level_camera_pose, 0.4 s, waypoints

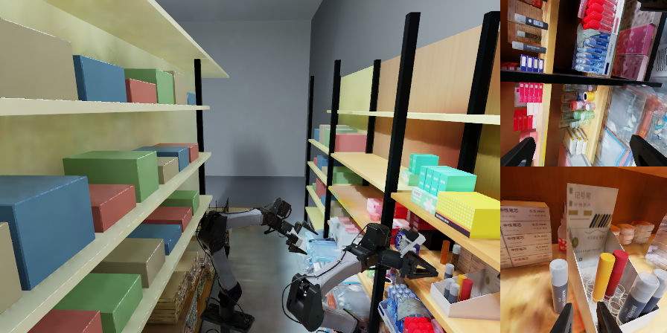R 568 498 753, 89 10 -43, -43 -9 -90, 24. L 253 559 1047, 86 43 -28, -48 87 -14, 92. Camera 574, 0 21 98, 100 0 0
R642624438589510457457491410024 L563640512586543472452587486092

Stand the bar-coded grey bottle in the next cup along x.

R632622465600507503504499400023
